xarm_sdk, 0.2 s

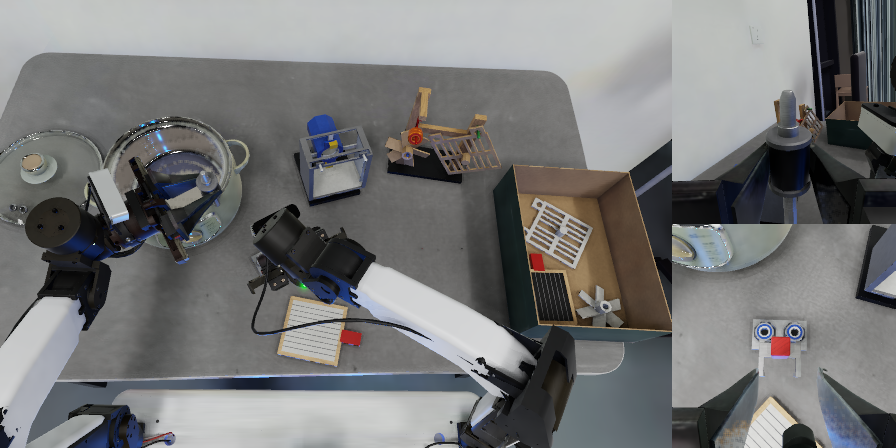R 283 33 155, 44 25 -86, 51 -86 1, 39. L 329 141 301, 49 -87 6, -86 -50 -12, 26. Camera 15 -4 852, 42 -6 -90, -1 -100 6
right.set_servo_cartesian([282.5, 32.7, 155.4, 179.5, -30.3, 30.8])
right.set_gripper_position(385)
left.set_servo_cartesian([329.4, 141.3, 301.4, -61.4, -82.3, -178.8])
left.set_gripper_position(259)

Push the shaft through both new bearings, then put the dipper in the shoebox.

right.set_servo_cartesian([286.6, 38.6, 141.3, 179.9, -29.8, 30.7])
right.set_gripper_position(391)
left.set_gripper_position(0)
